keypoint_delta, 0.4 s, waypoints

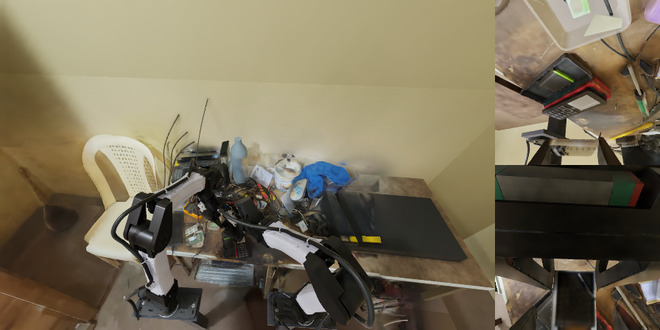R -82 740 371, -58 72 38, 54 0 84, 58. L -111 743 389, 36 90 -26, 55 3 84, 35. Camera 845, -1 72 69, 100 2 0

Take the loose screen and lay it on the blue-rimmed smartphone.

R517499488498500497503500504 L453499512497500505510502513
